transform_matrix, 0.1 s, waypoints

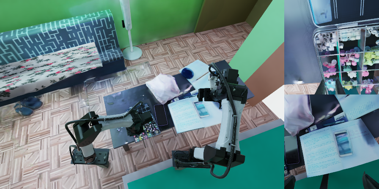R 277 -349 310, 47 1 -88, 2 -100 0, 92. L 148 45 38, -1 4 -100, 24 -97 -4, 13. Camera -142 -20 993, 52 2 -85, 3 -100 -1
right matrix: 0.883 0.018 0.470 0.277 0.015 -1.000 0.011 -0.349 0.470 -0.003 -0.883 0.310; gripper: 0.092
left matrix: 0.971 0.240 -0.005 0.148 0.240 -0.970 0.036 0.045 0.003 -0.036 -0.999 0.038; gripper: 0.013

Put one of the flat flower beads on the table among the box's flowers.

right matrix: 0.882 0.021 0.470 0.278 0.017 -1.000 0.011 -0.349 0.471 -0.002 -0.882 0.311
left matrix: 0.972 0.236 -0.010 0.143 0.236 -0.972 0.014 0.039 -0.007 -0.016 -1.000 0.043; gripper: 0.000
